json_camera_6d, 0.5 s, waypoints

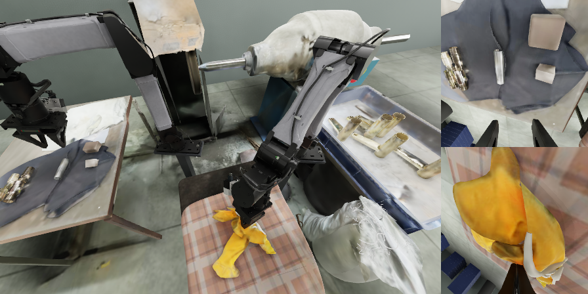R 72 228 471, -22 88 43, 76 -12 64, 2. L -487 -11 459, -21 71 68, 95 -3 32, 38. Camera 559, -5 -62 -78
{"right": {"position": [0.072, 0.228, 0.471], "rotation": [-0.612, -0.466, 0.639, 0.760, -0.123, 0.638], "gripper": 0.002}, "left": {"position": [-0.487, -0.011, 0.459], "rotation": [-0.248, -0.706, 0.663, 0.946, -0.031, 0.322], "gripper": 0.038}}

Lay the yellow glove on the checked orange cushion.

{"right": {"position": [0.074, 0.236, 0.479], "rotation": [-0.617, -0.460, 0.639, 0.756, -0.121, 0.643], "gripper": 0.000}, "left": {"position": [-0.487, -0.011, 0.460], "rotation": [-0.249, -0.706, 0.663, 0.946, -0.031, 0.321], "gripper": 0.038}}
